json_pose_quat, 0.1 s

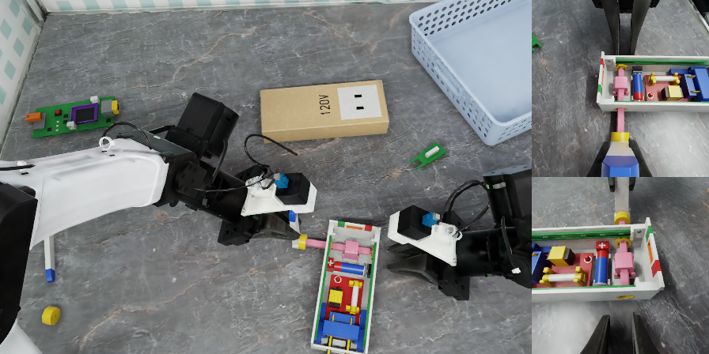R 235 -106 23, 11 80 -59, 99 -16 -3, 20. L 264 46 65, -10 -74 -66, -99 13 0, 16. Camera -1 5 713, 47 11 -88, 6 -99 -9
{"right": {"position": [0.235, -0.106, 0.023], "rotation": [0.304, -0.682, -0.573, -0.338], "gripper": 0.020}, "left": {"position": [0.264, 0.046, 0.065], "rotation": [0.309, 0.601, -0.687, 0.269], "gripper": 0.016}}

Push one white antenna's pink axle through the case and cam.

{"right": {"position": [0.238, -0.105, 0.029], "rotation": [0.301, -0.674, -0.578, -0.348], "gripper": 0.022}, "left": {"rotation": [0.310, 0.600, -0.687, 0.270], "gripper": 0.009}}
